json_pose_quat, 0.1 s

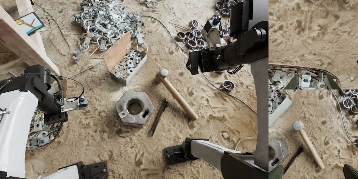R 271 -277 279, 43 0 -91, -3 -100 -1, 92. L 234 254 120, -5 3 -100, -99 -10 4, 43. Camera 45 4 682, 40 -8 -91, -19 -98 0
{"right": {"position": [0.271, -0.277, 0.279], "rotation": [0.002, -0.976, 0.017, -0.218], "gripper": 0.092}, "left": {"position": [0.234, 0.254, 0.120], "rotation": [0.006, 0.742, -0.670, -0.026], "gripper": 0.043}}

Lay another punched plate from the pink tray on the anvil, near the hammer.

{"left": {"position": [0.242, 0.297, 0.126], "rotation": [-0.018, 0.708, -0.705, -0.047], "gripper": 0.044}}
